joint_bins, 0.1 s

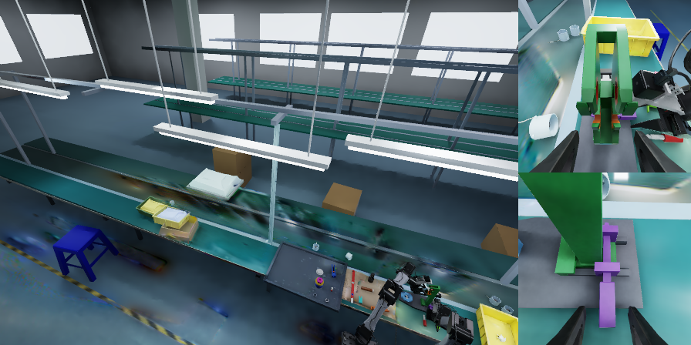R joints -17 90 26 19 -6 -10, 342 -279 28, 70 -10 -71, -10 -99 4, 45. L joints -32 134 113 -27 53 42, 417 -212 151, -8 -88 -46, -100 9 0, 58. Camera -861 589 1754, 80 25 -54, 30 -95 0

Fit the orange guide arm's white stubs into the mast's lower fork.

128 124 127 124 128 128 128 128 128 128 128 128 128 162
